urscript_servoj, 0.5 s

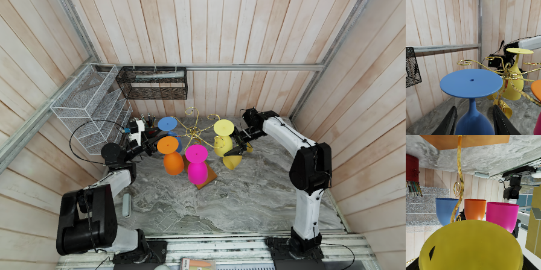R joints 17 122 108 -72 -69 90, 359 -34 220, -25 91 -33, -96 -29 -6, 80. L joints 11 88 40 74 68 -23, 368 215 311, 50 -85 17, -86 -51 -2, 42. Camera -51 62 801, 63 -1 -77, -2 -100 0
servoj([0.2965, 2.1324, 1.8836, -1.2504, -1.2122, 1.5744]) # right
rq_move(36) # right
servoj([0.1957, 1.5373, 0.7024, 1.2911, 1.1841, -0.4030]) # left
rq_move(139) # left

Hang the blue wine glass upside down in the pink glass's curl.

servoj([0.1477, 1.9322, 1.5587, -1.0055, -1.2538, 1.4224]) # right
rq_move(49) # right
servoj([0.1215, 1.6209, 0.7708, 1.2710, 1.1453, -0.3761]) # left
rq_move(140) # left
